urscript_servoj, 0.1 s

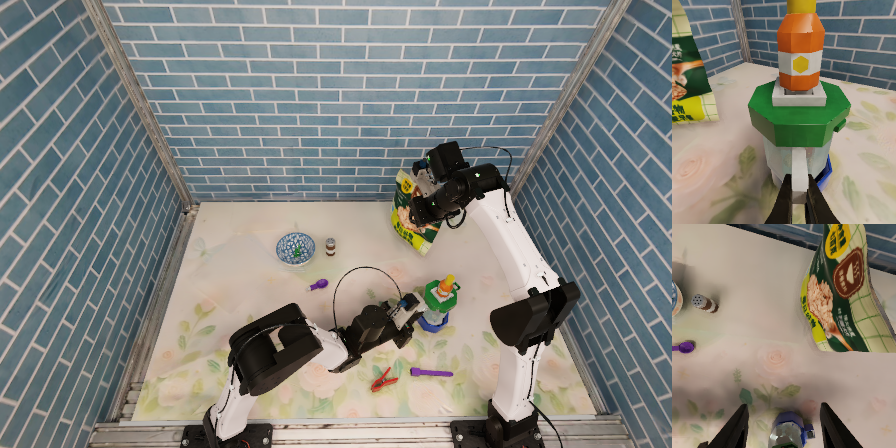R joints 19 116 132 -78 0 0, 442 -156 268, 43 15 -89, 32 -95 -1, 49. L joints -59 117 49 54 2 0, 262 -151 101, 47 -86 -22, -88 -48 0, 10. Camera -112 71 916, 63 -2 -77, -2 -100 1
servoj([0.3265, 2.0189, 2.3003, -1.3686, 0.0066, -0.0025]) # right
rq_move(117) # right
servoj([-1.0376, 2.0336, 0.8630, 0.9492, 0.0280, 0.0086]) # left
rq_move(227) # left

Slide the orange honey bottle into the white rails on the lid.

rq_move(115) # right
servoj([-1.0453, 2.0594, 0.8886, 0.9567, 0.0259, 0.0084]) # left
rq_move(255) # left
